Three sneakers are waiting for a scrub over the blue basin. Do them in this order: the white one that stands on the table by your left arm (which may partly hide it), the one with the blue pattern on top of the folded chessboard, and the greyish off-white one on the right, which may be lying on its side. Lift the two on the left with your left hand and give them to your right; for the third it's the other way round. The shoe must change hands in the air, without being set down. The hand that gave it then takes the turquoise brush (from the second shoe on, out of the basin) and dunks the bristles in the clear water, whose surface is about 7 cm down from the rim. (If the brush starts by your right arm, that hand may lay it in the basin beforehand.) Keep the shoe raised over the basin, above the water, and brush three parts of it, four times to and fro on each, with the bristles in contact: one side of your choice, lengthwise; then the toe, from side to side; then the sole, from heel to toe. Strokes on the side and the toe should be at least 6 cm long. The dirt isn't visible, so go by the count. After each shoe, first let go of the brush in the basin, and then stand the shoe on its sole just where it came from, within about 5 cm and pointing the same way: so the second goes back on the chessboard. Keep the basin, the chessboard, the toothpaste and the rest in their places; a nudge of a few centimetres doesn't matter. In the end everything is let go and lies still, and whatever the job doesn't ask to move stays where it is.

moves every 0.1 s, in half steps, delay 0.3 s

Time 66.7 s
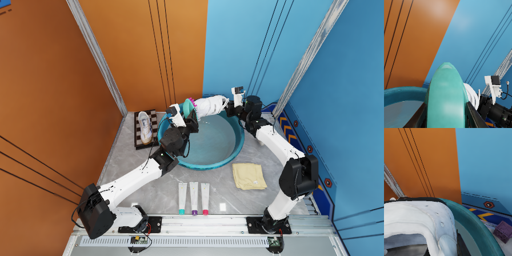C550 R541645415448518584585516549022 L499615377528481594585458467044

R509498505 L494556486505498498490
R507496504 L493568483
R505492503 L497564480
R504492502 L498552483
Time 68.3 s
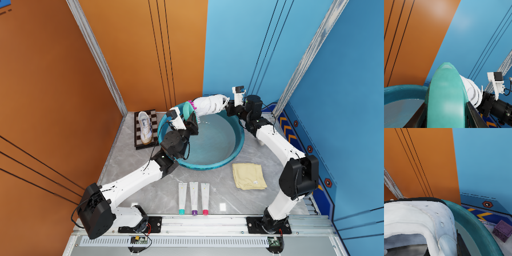C550 R542644415450518585586517547022 L499619377527482594585459467044

R505504503 L503482508
R507504504 L498500499498502504490
R507504504 L497498494
R507504504 L492494489
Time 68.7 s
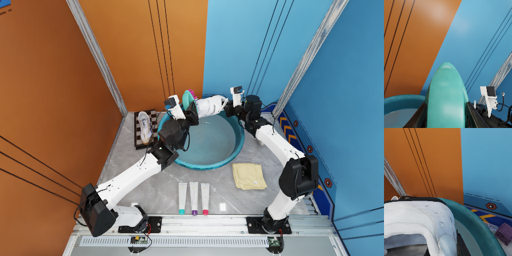C550 R540644414447518583585515551021 L499610378527481594585458467044

R507504504 L491492486
R507504504 L490490484503502499490
R507504504 L494494490
R507504504 L496498495
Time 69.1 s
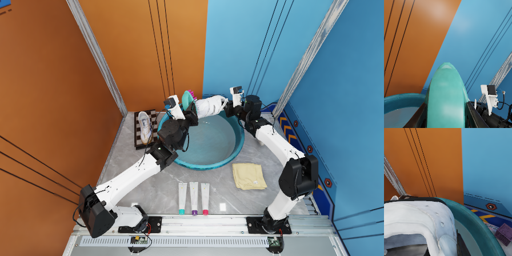C550 R540644414447518583585514551021 L498610377527481594585459467044

R507504504
R507504504
R505504503
R504504502
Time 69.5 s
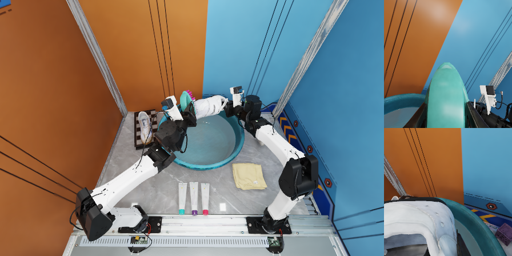C550 R540644414448518583585515550021 L497609376527481594585458467044

hold
R502504501 L503496499
L503496499
hold
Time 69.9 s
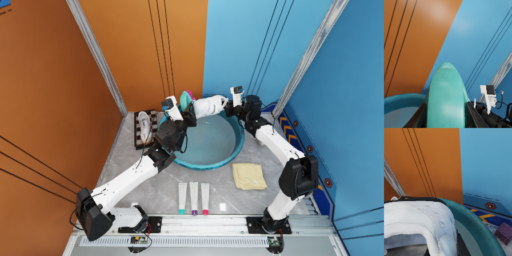C550 R541644415448518584586515549021 L497609376527481594585458467044

hold
hold
hold
hold
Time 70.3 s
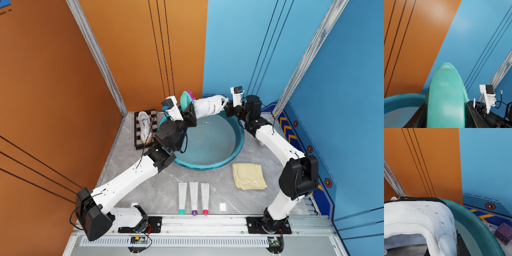C550 R541644415449518584586515549021 L497609376528481594585459466044

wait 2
L494494490
R497500501502498501490 L488490480499500497490
R488500505510488503490 L472494463494510495490
R478498507517476507490 L460504452487518491490
R464496508524464510490 L461524453480528487490
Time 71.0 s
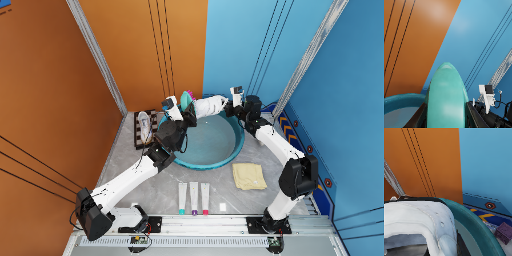C550 R541644415449518584586515549021 L496608375528480594584459466044

R456498511528456510490 L467542465472534485490
R450496510530452511490 L481564481467538485490
R443490502531450514490 L495580488463544485490
R439480496533448515490 L503586490463546485490
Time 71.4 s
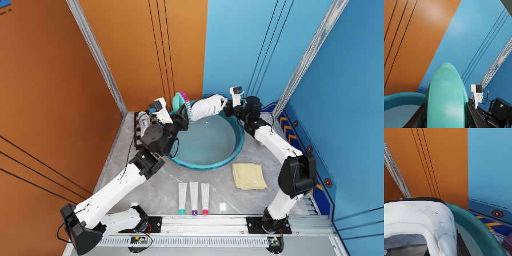C550 R537643416438508578579514560021 L488604366535479591578452459044

R437466492534448517490 L505582487464548483490
R435454491535448520490 L505574482465550480490
R434444488535450523490 L506568480466550478490
R430446484535452525490 L510566480465552475490
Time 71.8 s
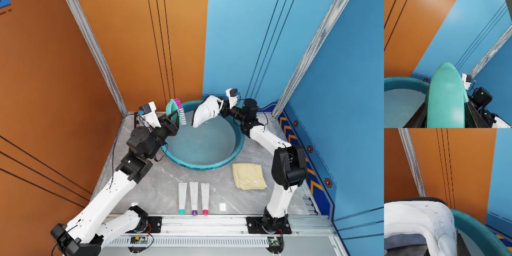C550 R528646418422494562561510578021 L484613364550489586566441454044

R428456483530454525490 L515566481466552474490
R443472484518466518490 L515544483476540481490
R445482485511474517490 L525534486482536482490
R453486491507480517490 L530522491487532482490
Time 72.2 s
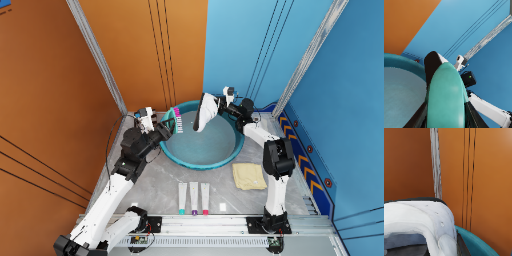C550 R519639418412474539541500591021 L482624362566496575550428452044

R461486502505488516490 L523526499488524485490
R472500510497494510490 L522526505490514488490
R483510516490498506490 L521514507493508492490
R491510522487502504490 L523508507497504494490
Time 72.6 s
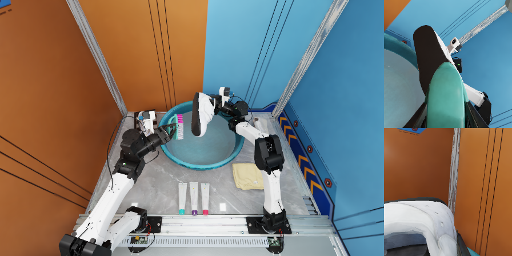C550 R511635414410463522528491596021 L486629360577496564537421451044

R493512526487502504490 L521508511498502495490
R492516529486504502490 L519510512
R491520531484504501490 L511510514497496496490
R491524531482504500490 L510512516496494495490
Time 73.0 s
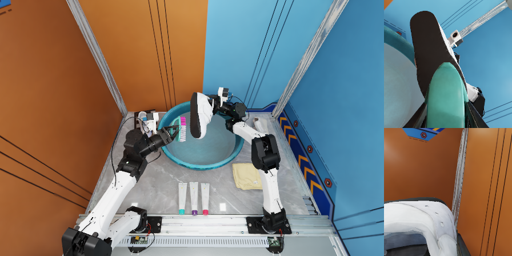C550 R510633413410460519525488596021 L489630359580496560532419451044

R492524529480504499490 L510510519496494495490
R493520526482504500490 L509512518496494495490
R495512522484504501490 L503512520495492497490
R499504515490504502490 L498510517496492498490
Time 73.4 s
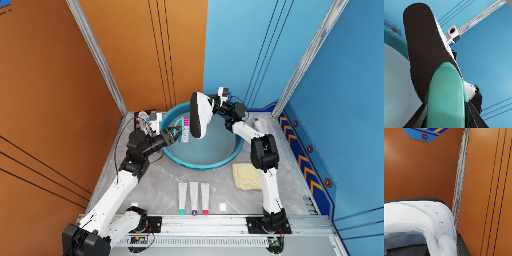C550 R509634414410460518525489596021 L492631359581495558531419450044

R502500510495504502490 L496508516496492498490
R503498504 L496508516496494498490
L497508514496494498490
R500498496 L498506512496494498490
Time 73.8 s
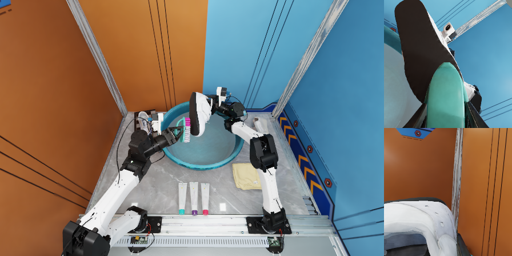C550 R508636416411461523527496596021 L493631359581495559531419451044

R500496496 L498504508
R500498496 L500502504
R500498496
R500498496
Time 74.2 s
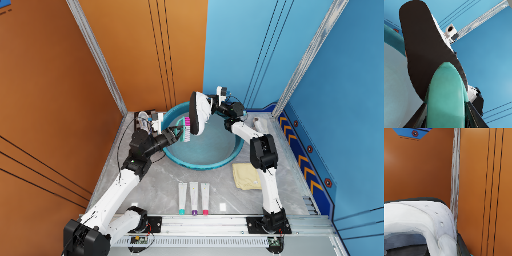C550 R508636417411461524527497596021 L492632361579496561532418453044

R500498496
R500498496
R500498496
R500498496 L528508503500512504490
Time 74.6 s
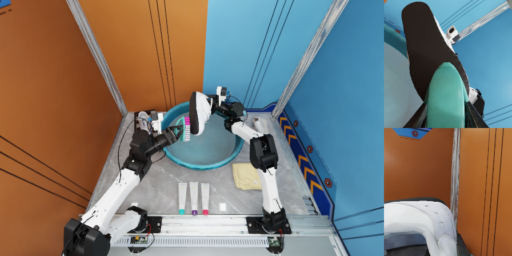C550 R508636417411461524527496596021 L492632361579496562532418453044

L556516509499522511490
L548510538498528512490
L523486559502528510490
L503470564504526505490
R496502495 L496474565503522504490
R497502496 L499478563503518504490
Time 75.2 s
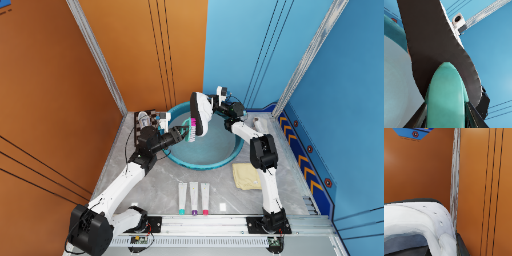C550 R509636417411460524528496596020 L499636368584501554531417454044

R497502496 L501480559503514504490
R496502495 L500484565501510503490
R495502493 L498488569498508504490
R495502493 L498492569498506504490
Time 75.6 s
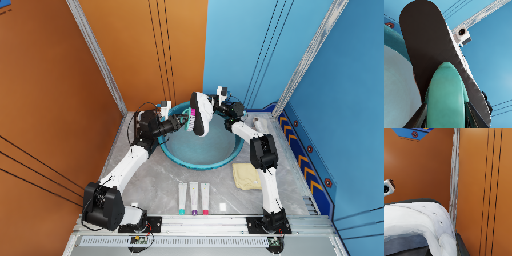C550 R509636417412460525529496596020 L498634381587501550529417452044

R495500493 L496496572496506503490
R495498493 L497498575496506503490
R495496493 L499500572495506504490
R497494494 L498496573496504503490
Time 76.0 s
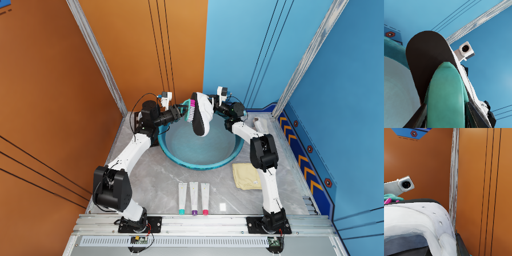C550 R509637417412461525528496596020 L497631393587501549528417452044

R497494494 L498492573498504504490
R498494495 L498490569501502503490
R499494497 L504500513501500503490
R501492498 L511510456499500502490
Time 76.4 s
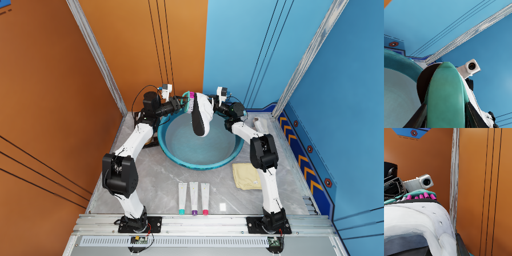C550 R509637417411461524528496596020 L496629406587500550529418451044

R502492501 L512512429502498501490
R504490502 L516506412502496501490
R507490508 L524496402504496500490
R508492511499506502490 L527496397505496498490
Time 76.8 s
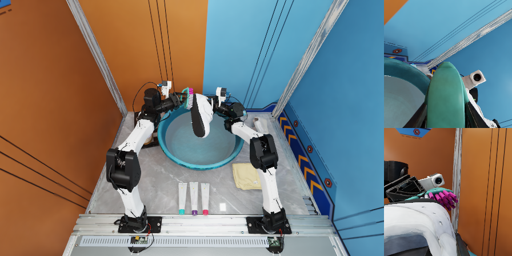C550 R508638416410462521525496597020 L495631407585501553531418452044

R509494514496506503490 L529496391507498499490
R509494514496506503490 L530496394509496500490
R509494514496506503490 L526496398509494500490
R509494514496506503490 L526498403509490500490
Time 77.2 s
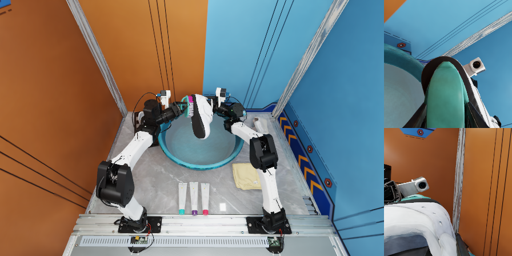C550 R508637415410461520524494597020 L496634394581500559534418454044

R507494513496506503490 L525500405510486498490
R507494513497506501490 L522504410512482499490
R506494510 L524506418512482499490
R505494507 L526508432509484500490
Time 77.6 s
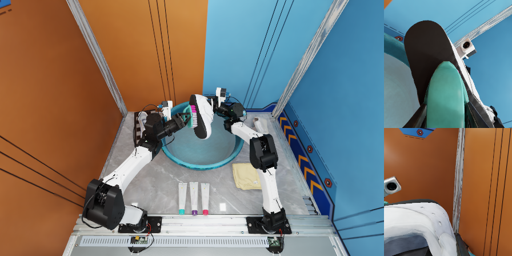C550 R508637415410462521525495597020 L500635378578498563536419454044

R505490503 L525510448506486501490
R504490500 L523512456504488500490
R501490498 L519512463504492502490
R500492496 L516512470
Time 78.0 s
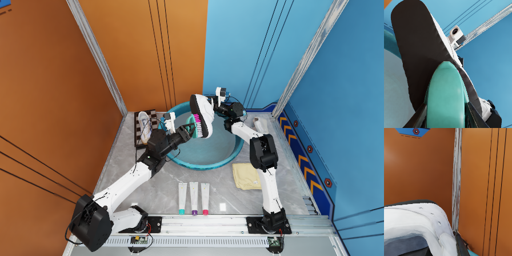C550 R508638416410462523526497596020 L505636367572494570539421453044

R500492496 L506506476
R498494495 L497504480498506504490
R499494493 L491502482498508504490
R498496490 L487500482498510504490
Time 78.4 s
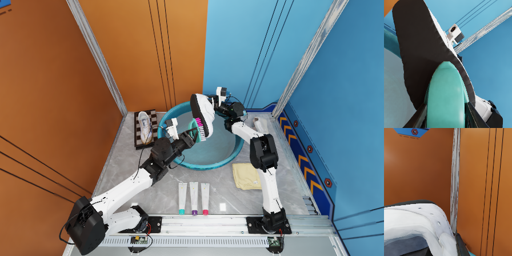C550 R509637417411462524528496596020 L506637363567492573541421454044

R495498488503494499490 L487500482497510505490
R495502488504494497490 L481500485497508505490
R496504491503494499490 L486500488495508504490
R497504492501494498490 L492502489496506503490
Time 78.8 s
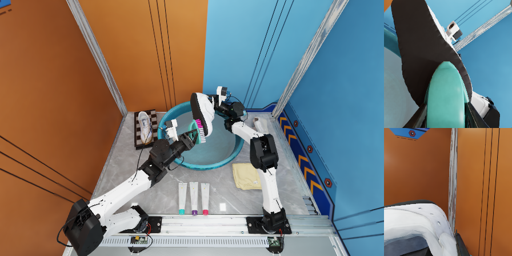C550 R509636418412460526529497596020 L506637361570492571540421453044

R499504493 L497504492496506503490
R498506495 L497504492
R499506497 L497504494
R500504500 L497502494
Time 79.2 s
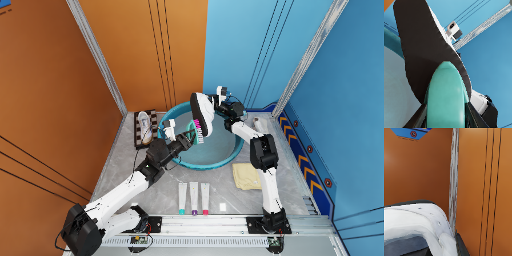C550 R509636417411460525528496596020 L504636360571493570539421453044

R499506502 L496502495
R501508503 L497500496
R500508504
R500508504
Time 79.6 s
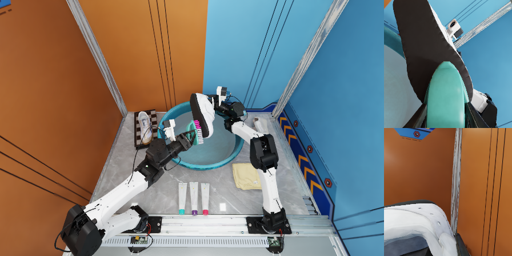C550 R508635416411461522526495596020 L504637359572494569539421453044

R500508504
R500508504
R500508504
R500508504
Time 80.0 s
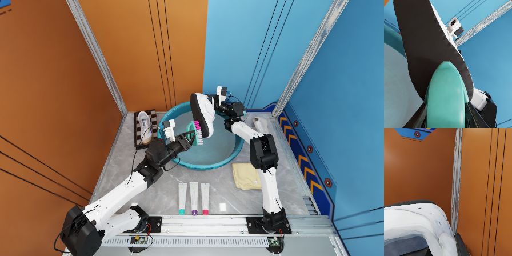C550 R508635416411460522526495596020 L504637359572495569539421453044

R500508504 L529506506501502498490
R500508504 L556514509500506496490
R500508504 L554514510501506494490
R500508504 L527496534500510496490
R491506500 L500484556497516496490
R485506494 L495480567496524500490
R485504494 L491478574497520501490
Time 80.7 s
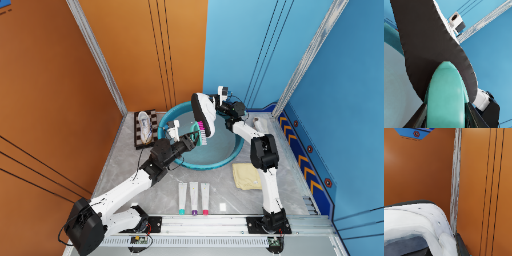C550 R511636417411461523527495596020 L509639361573494568538420452044

R492506498 L496478568499518502490
R499504502 L500484561499516502490
R499506502 L497490566497512501490
R500506500 L495494571497508501490
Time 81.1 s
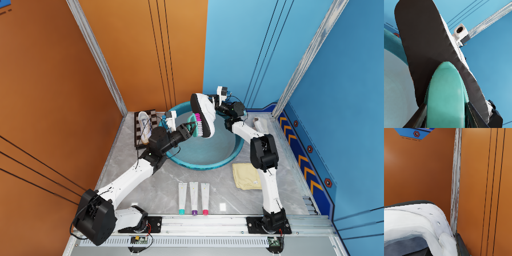C550 R509635416411461523527495596020 L504636374576495564535420452044

R499506497 L495494571497506501490
R499506497 L494494576496506503490
R499506497 L493494580496504503490
R500506496 L492496577496504503490
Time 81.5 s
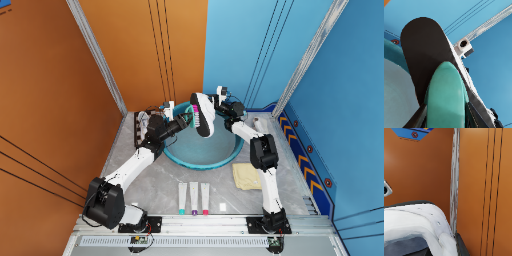C550 R509635417412460524528496596020 L501633385578495563534420451044

R502506496 L489494578497502501490
R503504499 L486490576500500500490
R502504501 L486486574503498499490
R503502504 L504496522503496499490
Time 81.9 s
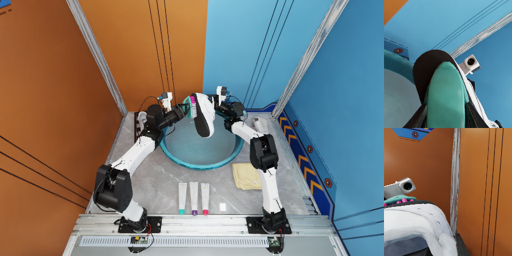C550 R508636416411460523527496596020 L498631398578495563534420451044

R503502506 L524508472
R505502507 L532512442503496499490
R505502507 L536506422
R504500509 L539502412
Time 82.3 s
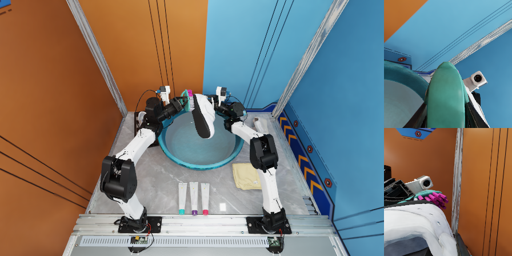C550 R508636415410461522526495597020 L495631405576495565535420452044

R504500509 L536502417504500500490
R504500509 L534504416
R503500508 L533504415
R503502508 L527510422504498500490
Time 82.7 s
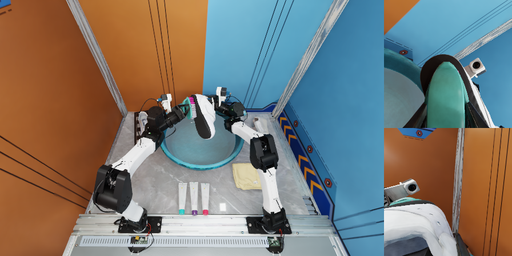C550 R508636415410461521525494597020 L499634392574495567536419454044

R501502507 L523508420506492501490
R501502507 L521508421509488500490
R500502504 L518506426509486500490
R500502504 L525506430507490499490
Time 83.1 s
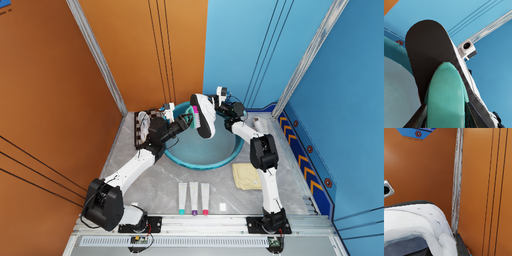C550 R509636416411461522526495596020 L503636379574495567536419454044

L531508435507492499490
L538514436505494498490
L523508485502508501490
L508500533496520503490
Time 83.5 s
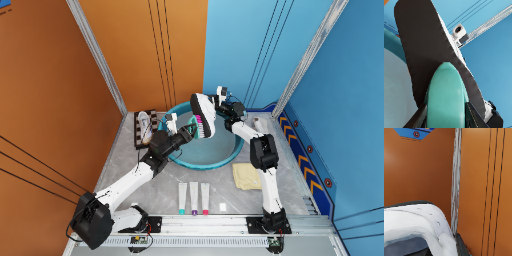C550 R509636416411461523526496596020 L507637366572493569537420453044

L504494558494530503490
R496498495 L498490573494526503490
R493496487505496498490 L499486567496522503490
R493494487505496498490 L499484558499516502490
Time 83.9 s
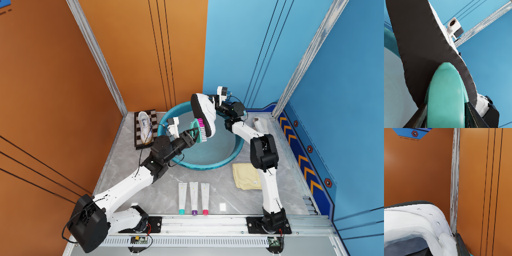C550 R509637418412461525529497596020 L507637368574494567536420453044

R494494486505496498490 L498486564499512502490
R496496487505496498490 L495488570499510502490
R496496487505494498490 L495492571497508501490
R497496487505496498490 L493494575496506503490
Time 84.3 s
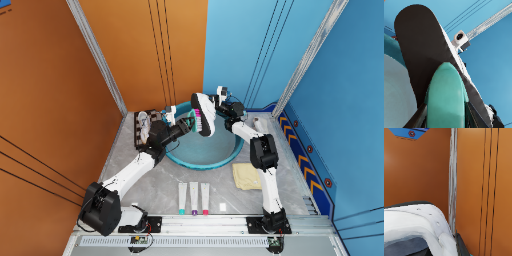C550 R509637418412461526529498596020 L503635379577495563534420451044

R498496490505496498490 L492496577495506502490
R499496493 L494496573495506502490
R499496493 L488494575497502501490
R501496498 L486492576500500500490
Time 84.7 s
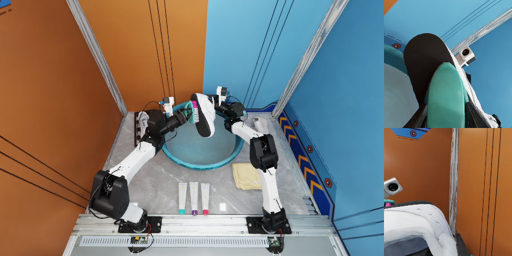C550 R509637417411461525528497596020 L500632392578495563534420451044

R503496499 L486488574502498501490
R504496502 L503498524502496501490
R504496505 L522510471502496501490
R505496507 L530514441503496499490
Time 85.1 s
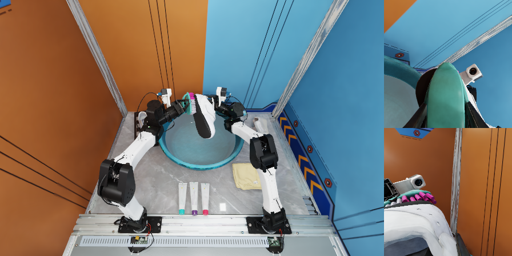C550 R508637416411461522526494596020 L496629404577494564534420451044

R505496507 L532510422
R505496507 L536502413505500498490
R503496506 L534502416
R503496506 L532500417506498501490
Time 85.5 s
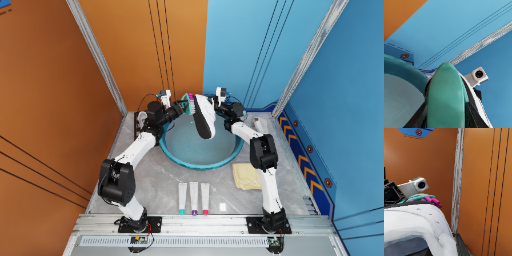C550 R508637415410461521525494597020 L497633399574495567536419454044

R503496506 L529502418506498501490
R503496506 L526504423506496501490
R503496506 L523506422507492499490
R502498505 L520506422509486500490
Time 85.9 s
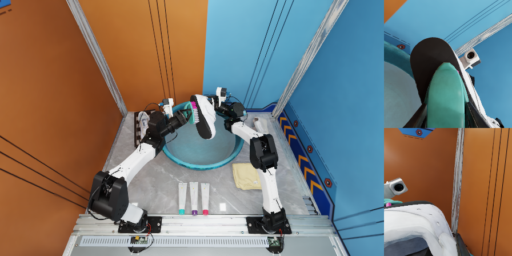C550 R508637415410461521525494596020 L501635385575496566536419454044

R501498503 L514506429509484500490
L516502434510484498490
L516502447510484498490
L515504458509484500490
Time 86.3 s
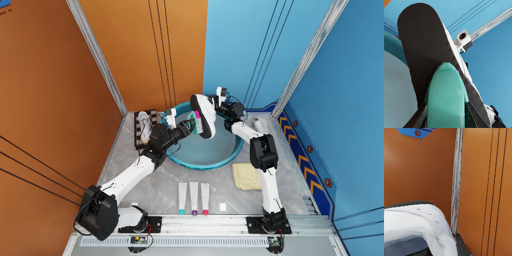C550 R508636416411461522527495596021 L506637371574495567537419454044

L512502468507486499490
L510502472507488499490
L507500481507492499490
L497496487506496501490
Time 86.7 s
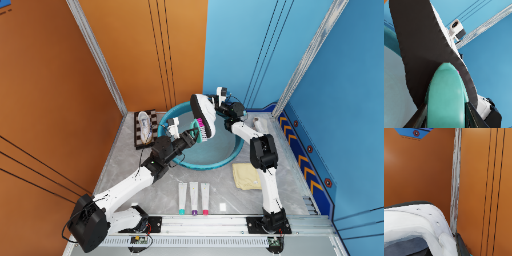C550 R509637416411461523527495596021 L508638363570493571539420454044

L488492492
L485492490504500502490
L486492488504502502490
L485498490501504503490
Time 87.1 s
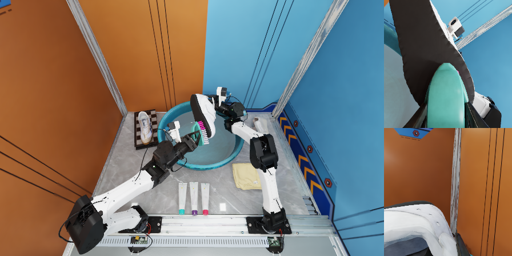C550 R509637417411461523527496596021 L509639360569492572539420454044

L487504491500506504490
L493510492497506505490
L498510495498504504490
L503510495
